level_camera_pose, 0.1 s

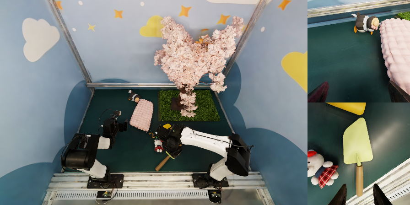R 115 786 267, 1 100 -1, 69 -1 -72, 43. L -232 805 506, 13 41 90, 98 6 -17, 93. Camera 875, 1 77 64, 100 -2 0
R529696317501600499569499428043 L442701377513541590598506483093

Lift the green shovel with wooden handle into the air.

R527699317499600501569501428042
